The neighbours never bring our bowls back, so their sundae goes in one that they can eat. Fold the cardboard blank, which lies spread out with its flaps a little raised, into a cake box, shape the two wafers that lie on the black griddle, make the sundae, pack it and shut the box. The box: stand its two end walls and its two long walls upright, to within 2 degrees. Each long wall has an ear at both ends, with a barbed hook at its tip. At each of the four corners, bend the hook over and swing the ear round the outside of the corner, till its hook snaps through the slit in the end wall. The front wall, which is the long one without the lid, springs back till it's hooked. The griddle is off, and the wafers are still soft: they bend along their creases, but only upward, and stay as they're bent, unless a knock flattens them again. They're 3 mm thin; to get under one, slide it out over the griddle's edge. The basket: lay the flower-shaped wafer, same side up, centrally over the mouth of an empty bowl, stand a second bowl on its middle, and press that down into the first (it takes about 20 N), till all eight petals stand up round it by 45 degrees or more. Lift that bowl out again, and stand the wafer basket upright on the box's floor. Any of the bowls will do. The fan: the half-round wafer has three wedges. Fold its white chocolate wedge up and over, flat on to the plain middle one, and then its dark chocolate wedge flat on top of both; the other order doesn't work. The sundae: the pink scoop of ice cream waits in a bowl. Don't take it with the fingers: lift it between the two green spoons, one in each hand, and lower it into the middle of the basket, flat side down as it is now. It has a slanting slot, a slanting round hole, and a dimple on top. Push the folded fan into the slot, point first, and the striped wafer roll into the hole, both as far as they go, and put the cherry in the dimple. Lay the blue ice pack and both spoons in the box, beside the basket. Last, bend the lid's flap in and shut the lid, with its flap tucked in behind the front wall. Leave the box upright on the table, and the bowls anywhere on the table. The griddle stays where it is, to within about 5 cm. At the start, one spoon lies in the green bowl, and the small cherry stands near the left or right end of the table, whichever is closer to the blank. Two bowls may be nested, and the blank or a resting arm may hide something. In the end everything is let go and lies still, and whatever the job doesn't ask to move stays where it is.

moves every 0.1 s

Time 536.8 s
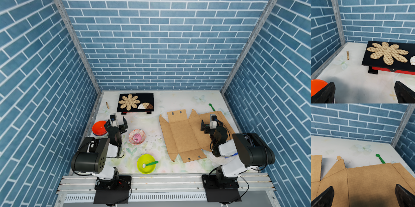C550 R594695379504519598598483499093 L436689376477515596597499524093

R506494493494503501500 L511494499498505506500
R511488486487505501500 L522487498496511512500
R514485479482506502500 L530484495493515518493
R516493475476507503500 L531485494492516520493
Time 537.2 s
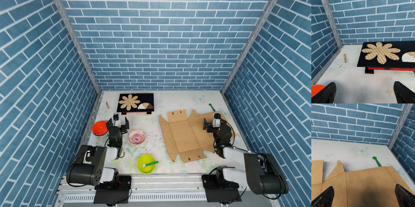C550 R596685376506521598599483497093 L441684375484515598598509515089

R515516470466507504500 L531494494489516522493
R513530465461507505500 L530502493487516523500
R511529462461507506500 L530504492487517524494
R510521461464506507500 L529503492488517523500
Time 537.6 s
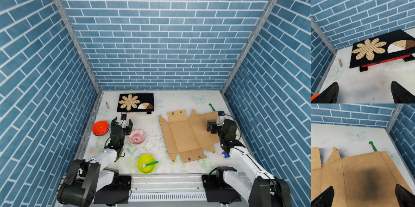C550 R600686370510545589599485496093 L449683373494521598596527500082

R511516460466507507500 L530501492490518523494
R511512460467507508500 L530501492491518523500
R509511460468506509500 L530501491492519523494
R508509460468506510500 L530500491493519522500
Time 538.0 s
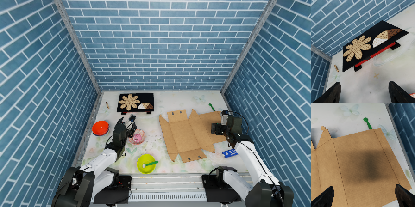C550 R605687360514571569599489492093 L459685369506532595585549478074

R507508459469505510500 L529498492495520522494
R505504459470505510500 L530497492495520521500
R504501459472505510500 L530499492496520521495
R503498459473505511500 L530500491497521521500
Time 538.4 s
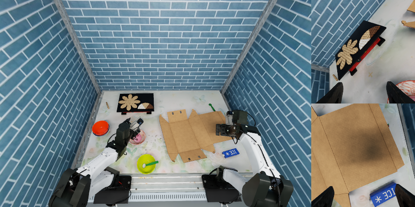C550 R609687352512586549599494487093 L467686367515539591569561462068

R503498458473505511500 L530502491497521520494
R502497457474505512500 L529504492496522520500
R498499466480502509500 L531503492497522520494
R495499476487500507500 L531503492498522519500
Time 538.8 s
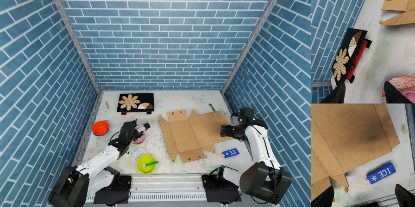C550 R612686342506596527598499480093 L477688363526548584544572446060

R493499484493498504500 L531504491499523519495
R494497490496498503500 L530503491500523518500
R496496494498499502500 L530503492500523518494
R497496495 L531502491501524517500
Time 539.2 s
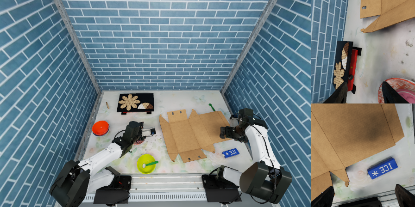C550 R611687340504597523598500481093 L484690360532554577520576438055

R497496496 L531503491501524516494
R497496496 L531504491502525516500
R497496496 L531505491502525515495
R497496496 L531505491502525515500
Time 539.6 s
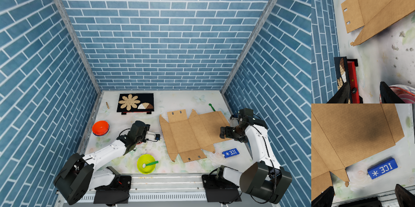C550 R611687340504597523598500481093 L493694357540561568489577437048

R497496496 L531504490502525514500
R498495497 L532505490502526514500
R499496498 L532506490503526514500
R500497499 L531508489503526513500
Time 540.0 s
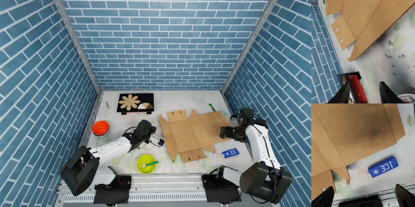C550 R610686340503598522598501481093 L500696355545566560466575443047

L531510488503527513500
L530510489503527512500
L523506492502520508500
L521506492502518507500
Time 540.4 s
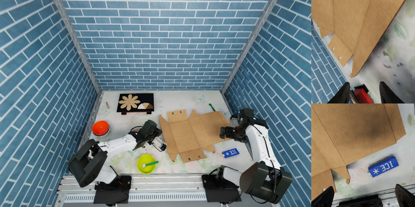C550 R610686339503598522598502481093 L508701352549571550443570457047

L519505492501517506500
L520506493501517505500
L517505494500514504500
L515505494500512503500
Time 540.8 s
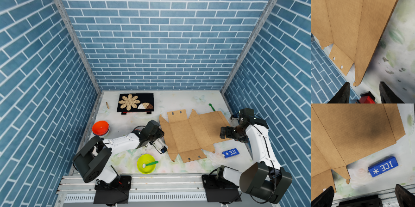C550 R610686339503598522598502481093 L511703351550574545433566466047

L514504494500511503500
L514504494500511503500
L513504495500511503500
L513504495500511503500
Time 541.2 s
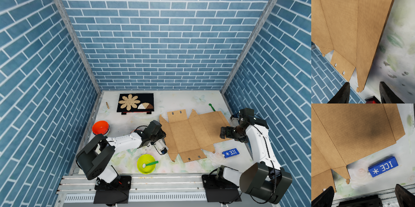C550 R610686339503598522598502481093 L514705350551575543429564472047

L511504495500510503500
L509502495499507501500
L507501496499505500500
L506500496498504500500
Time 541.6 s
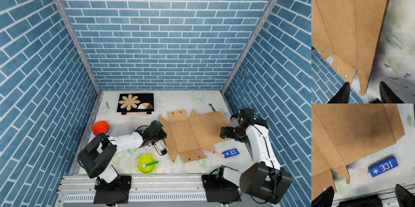C550 R610686339503598522598502481093 L515706350551576541425563477047

L506500496498503499500
L506500497498503499500
L506499497498503499500
L506500497498503499500
L506500497498503499500
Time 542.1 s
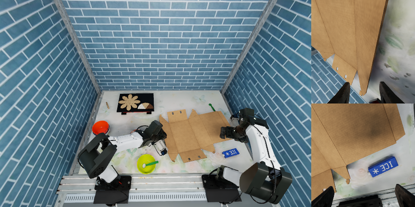C550 R610686339503598522598502481093 L515706350551576541425562478047

L506500497498502499500
L506500497498502499500
L506500497498502499500
L506500497498502499500
L505500497498502499500
L505499498498502499500
L505500498498502499500
L505500498498502499500
L505500498498502499500
L505500498498502499500
L505499498498502499500
L505499498
L503499498
L502500498
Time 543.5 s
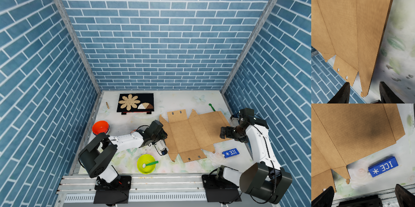C550 R610686339503598522598502481093 L516705350552576540425563478047

L502501498
L502501498
L502500498
L502500498
L502500498
L503506504
L504511510498502499500
L506514512498503499500
L508513513499503498500
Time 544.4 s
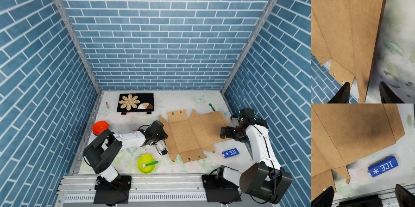C550 R610686339503598522598502481093 L517710350551578536424560478047

L512508511501502497500
L515506510502501497500
L515506508502501497500
L516507508502500497500
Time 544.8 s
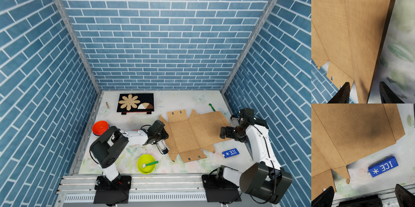C550 R610686339503598522598502481093 L519715353552578536424561478047

L512504506
L509500504
L507492504501499498491
L507488505501498499491
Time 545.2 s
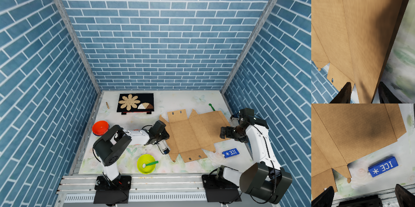C550 R610686339503598522598502481093 L521715354553577536424562480041

L508485505500498499484
L507486503500498500488
L506487501499498500481
L506487501500498500487
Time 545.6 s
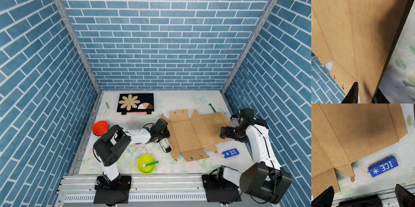C550 R610686339503598522598502481093 L524712355554576536425562480018

L504490501500498500479
L501492501500498500486
L498496501500498501495
L497497500
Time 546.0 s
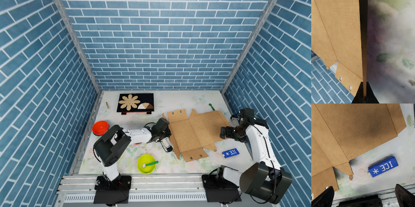C550 R610686339503598522598502481093 L526710355554576536425563481002

L497497500
L497497500
L497498500
L497498500
L497500500
L497502499499499501499
L498502490499491501499
L499501481499482500499
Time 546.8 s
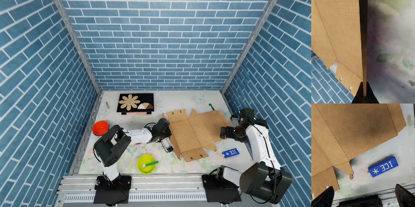C550 R610686339503598522598502481093 L527710354553576538425563479002

L504500476498475500499
L505498477498471499499
L505500481498468500499
L503502484498466500499
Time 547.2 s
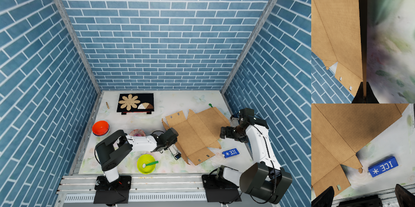C550 R610686339503598522598502481093 L532709344544576547431562464002

L504503487499465500499
L505505489499465500499
L504506489499465501499
L503506489499465501499
